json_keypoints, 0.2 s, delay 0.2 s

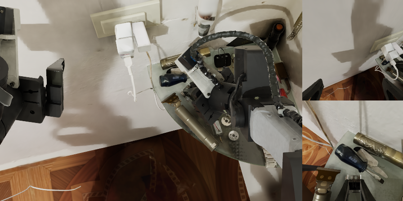R 374 -73 21, 37 58 -73, 83 -56 -1, 20. L 273 173 295, 82 1 -57, -1 -100 -3, 93. Camera 53 -31 807, 34 5 -94, 13 -99 0
{"right": {"points": [328.7, -142.1, 108.2, 357.3, -61.9, 21.4, 390.1, -83.9, 20.9]}, "left": {"points": [174.2, 171.6, 363.5, 272.6, 116.2, 293.8, 273.3, 229.4, 296.9]}}

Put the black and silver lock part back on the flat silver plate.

{"right": {"points": [328.1, -140.8, 106.7, 357.6, -61.8, 19.4, 387.6, -81.8, 18.9]}, "left": {"points": [174.2, 171.7, 363.6, 272.6, 116.4, 293.9, 273.3, 229.5, 297.0]}}
